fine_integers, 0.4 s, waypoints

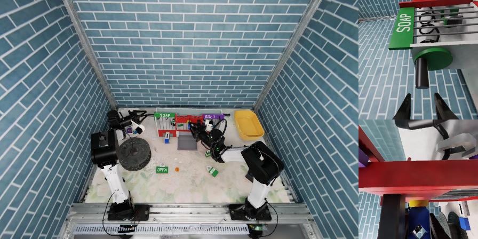R 417 -16 192, 74 67 0, -1 0 -100, 28. L 497 264 202, 47 -88 1, 4 1 -100, 32. Camera -126 60 893, 64 -1 -77, 0 -100 1
41667,-1629,19236,-14714,6557,-6453,2752,49722,26357,20167,-4409,19274,-19351,3212

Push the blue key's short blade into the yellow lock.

42015,-1512,19160,-14746,6608,-6380,5196,49727,26360,20150,-4416,19274,-19352,3206
